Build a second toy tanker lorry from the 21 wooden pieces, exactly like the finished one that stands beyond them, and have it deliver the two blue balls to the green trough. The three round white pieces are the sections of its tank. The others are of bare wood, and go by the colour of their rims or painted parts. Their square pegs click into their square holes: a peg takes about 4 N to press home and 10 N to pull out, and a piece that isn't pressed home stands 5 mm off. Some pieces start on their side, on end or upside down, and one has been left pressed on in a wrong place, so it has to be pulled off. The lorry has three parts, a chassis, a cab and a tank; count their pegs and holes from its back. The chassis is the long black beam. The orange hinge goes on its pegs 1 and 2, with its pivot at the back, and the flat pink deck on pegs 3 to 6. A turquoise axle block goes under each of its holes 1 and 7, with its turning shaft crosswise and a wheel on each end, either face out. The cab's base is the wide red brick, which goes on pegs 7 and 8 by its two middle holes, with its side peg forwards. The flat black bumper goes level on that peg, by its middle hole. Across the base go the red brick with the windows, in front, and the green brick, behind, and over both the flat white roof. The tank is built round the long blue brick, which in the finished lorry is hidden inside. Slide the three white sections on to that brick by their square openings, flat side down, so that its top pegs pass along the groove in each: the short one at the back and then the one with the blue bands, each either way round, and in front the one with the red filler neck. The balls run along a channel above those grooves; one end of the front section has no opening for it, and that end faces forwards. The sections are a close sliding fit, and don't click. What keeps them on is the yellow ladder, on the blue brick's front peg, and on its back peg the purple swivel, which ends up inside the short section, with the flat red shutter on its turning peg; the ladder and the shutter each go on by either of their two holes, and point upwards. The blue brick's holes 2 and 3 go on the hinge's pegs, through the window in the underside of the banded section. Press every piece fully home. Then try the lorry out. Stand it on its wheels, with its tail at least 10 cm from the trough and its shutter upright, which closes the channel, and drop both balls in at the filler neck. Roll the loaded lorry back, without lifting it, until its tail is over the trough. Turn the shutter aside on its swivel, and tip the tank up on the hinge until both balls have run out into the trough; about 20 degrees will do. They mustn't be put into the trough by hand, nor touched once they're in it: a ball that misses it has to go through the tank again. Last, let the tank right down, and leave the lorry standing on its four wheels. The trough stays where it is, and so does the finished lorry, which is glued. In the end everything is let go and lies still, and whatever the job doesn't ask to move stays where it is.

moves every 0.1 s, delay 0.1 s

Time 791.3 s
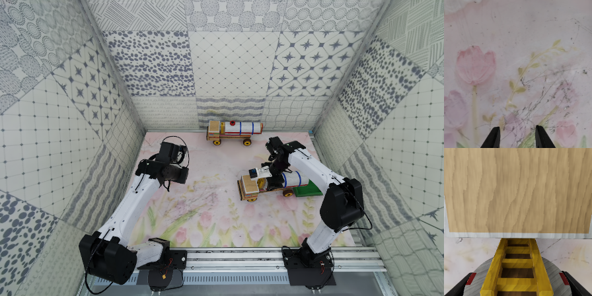C550 R555692353477597497485499599076 L460675353513589544596499473033

R503511501502501492490
R504509501502501493490
R504507501502501495490
R504506501502501496490
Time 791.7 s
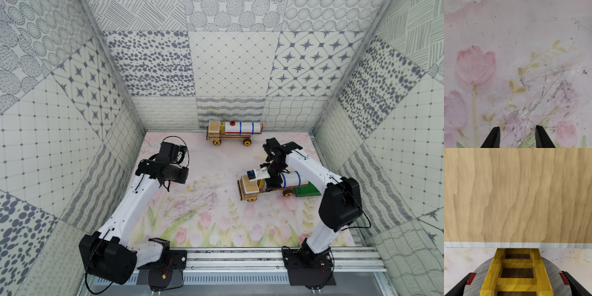C550 R555694353481598498485499599076 L460675353513589544596499473033

R505506501502501496490
R504505501501501496490
R504504501501501497490
R504503501
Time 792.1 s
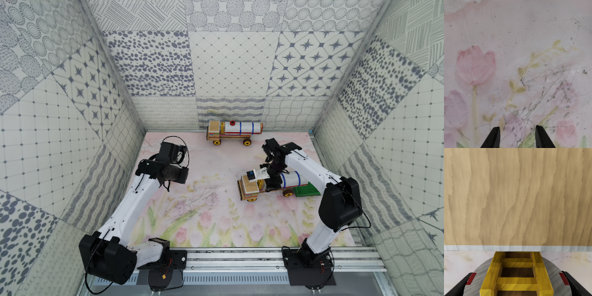C550 R555694353482598498486499599076 L460675353513589544596499473033

R503503501
R503503501
R503503501
R503503501
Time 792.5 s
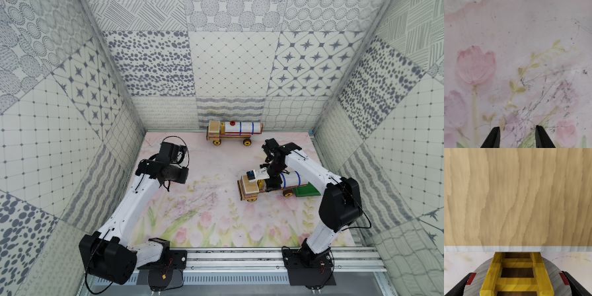C550 R555694353482598499486499599076 L460675353513589544596499473033

R503503500
R503503501
R503502501
R502502500
R502502500
R502502500
R502502500
R501502500
hold
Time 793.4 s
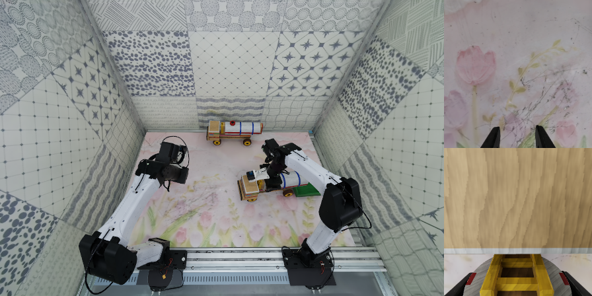C550 R555694353483599499486498599076 L460675353513589544596499473033

hold
hold
R497500499
R497500499
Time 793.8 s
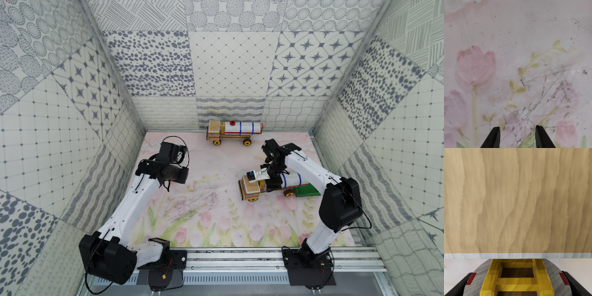C550 R556695353485599500486498599076 L460675353513589544596499473033

R497500499499499502514
R497500499499499502512
R497500499499500502512
R496495500
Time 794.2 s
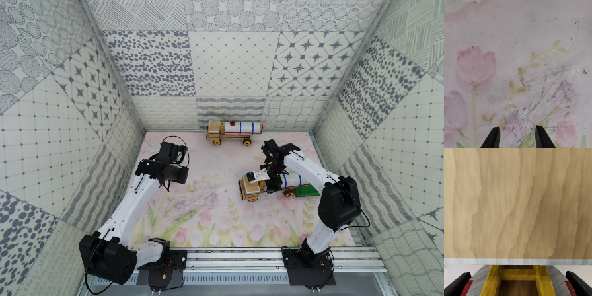C550 R556697353487599498486500599086 L460675353513589544596499473033

R496493501502500503500
R496493501502500503500
R496493501502500503500
R496493501502500503500
R496494501502500503500
R497494501
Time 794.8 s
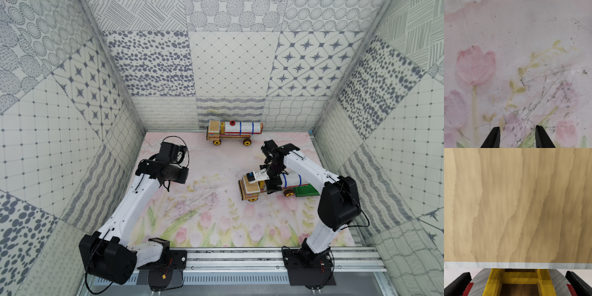C550 R556696352486599498486500599087 L460675353513589544596499473033

R498495502
R499497502
hold
hold
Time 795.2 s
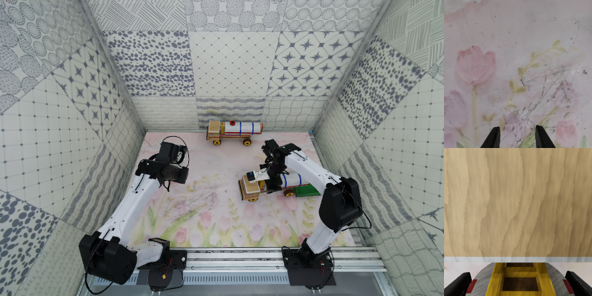C550 R555695353484599499486499599087 L460675353513589544596499473033

hold
R501490501501500500500 L500500500500499500540
R502480501503500501500 L499500500500499500540
R503466501505500502500 L499500500500499500534
R505456500506500502500 L500500500500499500515
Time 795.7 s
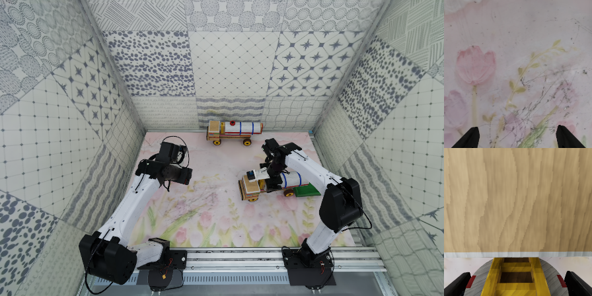C550 R555693353483599501486497599087 L460675353513589544596499473076

R506454498506504503500 L500500500500500500508
R507458495504507503500
R507467491502512504500
R505473491501516505500
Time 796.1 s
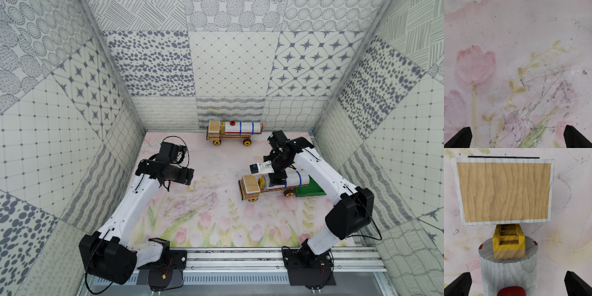C550 R556677354478597512490485598087 L460675353513589544596499473086

R504479490501519506500
R503482491502521507500
R503486491502522508500
R502492490502522508500
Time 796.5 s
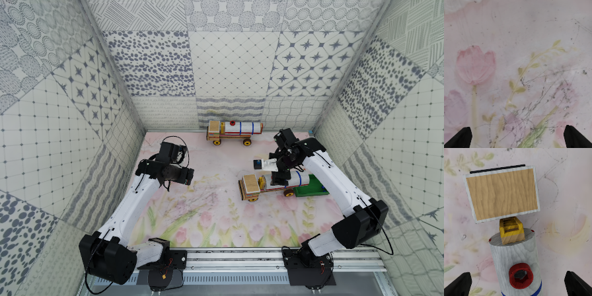C550 R556670351475595519505482598087 L460675353513589544596499473086

R501496493502522508500
R500497495503523508500
R500498497504523508500
R499498497505523508500
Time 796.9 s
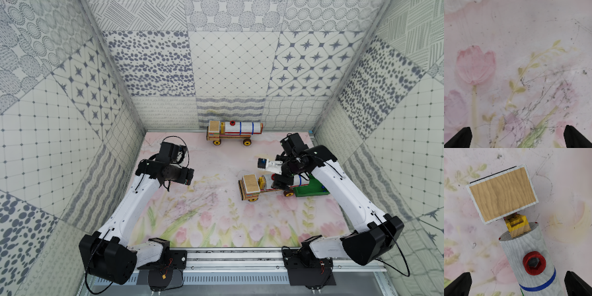C550 R558667347472592526526481595087 L460675353513589544596499473086

R501499498506523508500
R501500499506524507500
R502501500506524507500
R502502500507524507500
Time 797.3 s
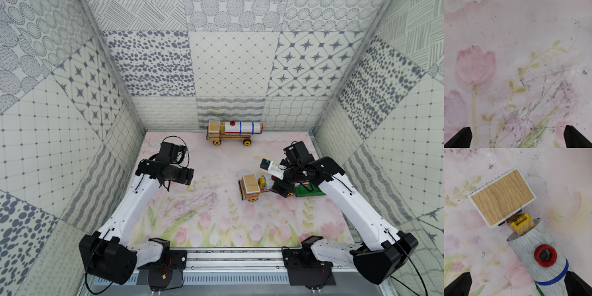C550 R558667343470589535545480587087 L460675353513589544596499473086

R503503501507525507500
R503503501507525508500
R503503502508525508500
R504504502508526508500
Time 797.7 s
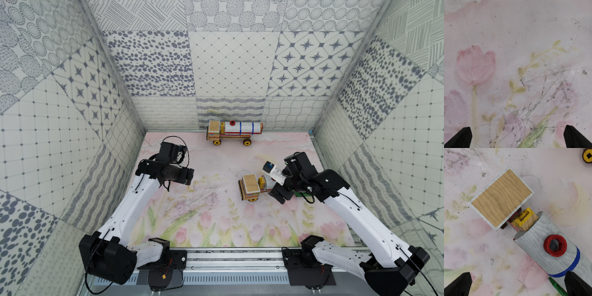C550 R558668338472585545564481574087 L460675353513589544596499473086

R504504501508526508500
R504504502508527508500
R505505502509527508500
R505506502509527508500
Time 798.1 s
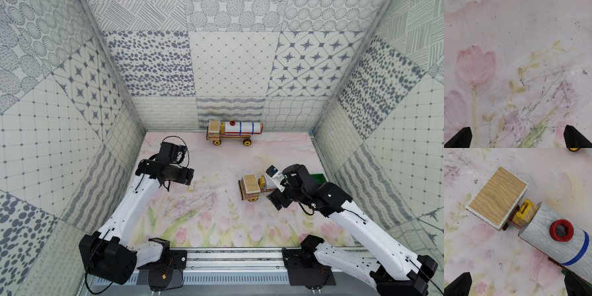C550 R558671334476581554578483560087 L460675353513589544596499473086

R506506501509528509500
R506506501509528509500
R507507500510529509500
R508508500510529509500
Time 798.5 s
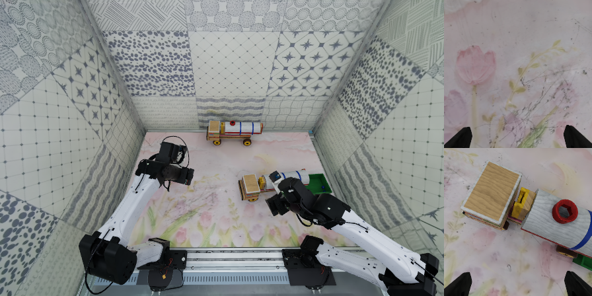C550 R558675330481577561589487544087 L460675353513589544596499473086

R509510499510530509500
R510510499511530509500
R510510498511529508500
R512510499510527507500
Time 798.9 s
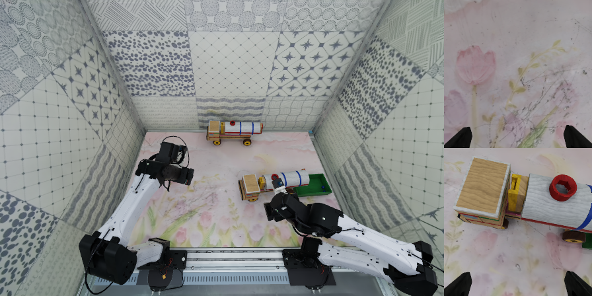C550 R558679326487573567596492528087 L460675353513589544596499473086

R513507500510524506500
R512504503509519504500
R511503503508516502500
R510503503508514501500
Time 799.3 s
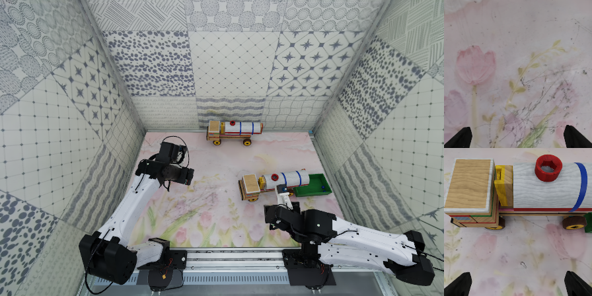C550 R559681323493570571599498511087 L460675353513589544596499473086

R509504502507512500500
R509505501507511499500
R509504501508511500500
R508503502508510499500
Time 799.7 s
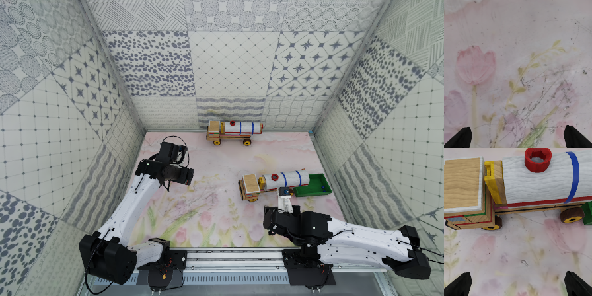C550 R560684322497569572600501503087 L460675353513589544596499473086

R508501504507508499500
R508498506507506498500
R508497507507505497500
R507497507507504497500
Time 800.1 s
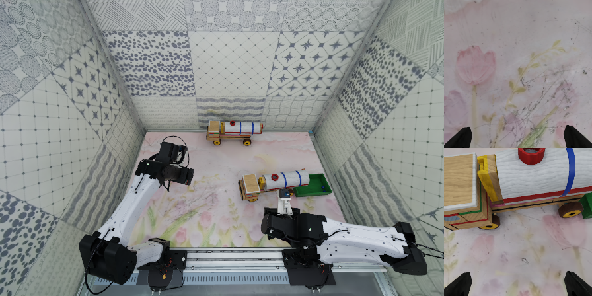C550 R560685321500569572600502498087 L460675353513589544596499473086

R506497507507503497500
R505497505506502497500
R503497504504501497500
R502497503503501498500
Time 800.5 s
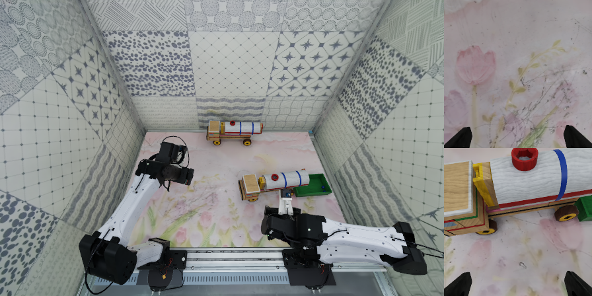C550 R561684322502565576600502496087 L460675353513589544596499473086

R501498502
hold
hold
hold
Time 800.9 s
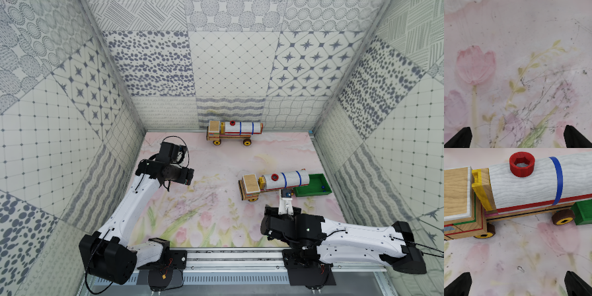C550 R562684323504564577600500495087 L460675353513589544596499473086

hold
hold
hold
hold
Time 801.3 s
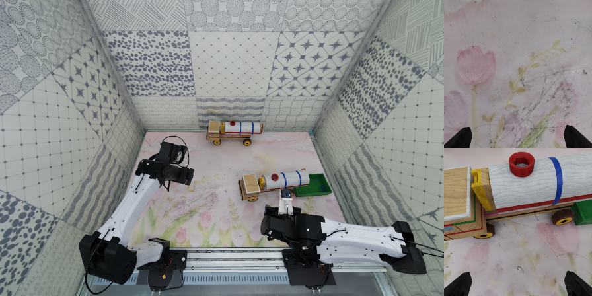C550 R562684323504564577600500495087 L460675353513589544596499473086

hold
hold
hold
hold
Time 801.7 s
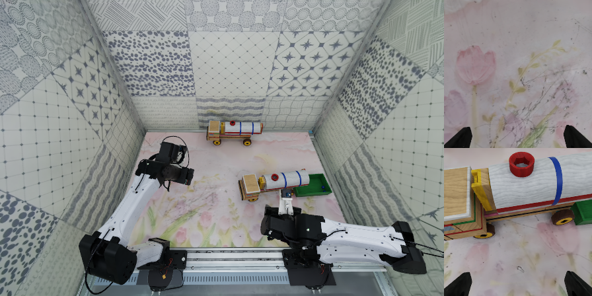C550 R562684323504564577600500495087 L460675353513589544596499473086

hold
hold
hold
hold
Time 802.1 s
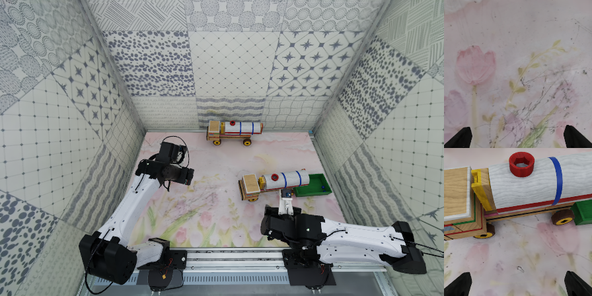C550 R562684323504564577600500495087 L460675353513589544596499473086

done
